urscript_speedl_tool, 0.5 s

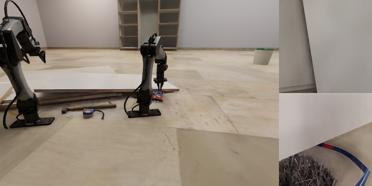R 156 375 1030, 1 100 -3, 100 -1 -7, 9. L -672 135 920, -6 89 44, 99 -1 16, 93. Camera 430, 0 36 93, 100 1 0

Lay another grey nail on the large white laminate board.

speedl(in_tool([-0.002, 0.000, 0.006, 0.01, -0.03, 0.01]), a=5) # right
rq_move(230) # right
speedl(in_tool([0.000, 0.000, 0.000, 0.00, 0.00, 0.00]), a=5) # left
rq_move(0) # left
